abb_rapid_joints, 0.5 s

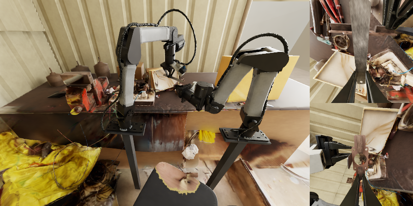R joints 77 100 24 79 42 76, 199 35 167, 82 56 3, 15 -16 -98, 8. L joints -41 102 101 -78 -5 92, 288 78 205, 22 -7 -97, -72 67 -21, 21. Camera -433 109 491, 81 7 -58, 9 -100 0
T_ROB_R: MoveAbsJ [76.6,100.1,23.7,78.9,42.1,76.0], vmax, fine, tool0;
T_ROB_R: g_MoveTo 8.3;
T_ROB_L: MoveAbsJ [-41.2,101.5,101.4,-77.6,-5.2,91.7], vmax, fine, tool0;
T_ROB_L: g_MoveTo 21.4;

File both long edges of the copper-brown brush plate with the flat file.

T_ROB_R: MoveAbsJ [76.6,100.1,23.7,79.0,42.1,76.0], vmax, fine, tool0;
T_ROB_R: g_MoveTo 0.0;
T_ROB_L: MoveAbsJ [-38.3,102.7,103.4,-79.1,-4.0,95.8], vmax, fine, tool0;
T_ROB_L: g_MoveTo 0.0;
